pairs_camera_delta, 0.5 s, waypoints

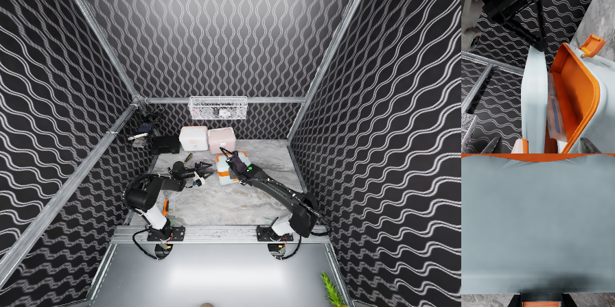R 32 101 805, -12 0 99, 98 -17 12, 30. L -125 101 828, 98 -16 15, 6 84 54, 60. Camera 879, 0 -63 -78

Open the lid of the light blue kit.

R: position x=+5 y=+2 z=-3 rotation rx=-1.1 ry=+0.6 rz=+0.8 grip=-10 | L: position x=+1 y=+0 z=+0 grip=-1
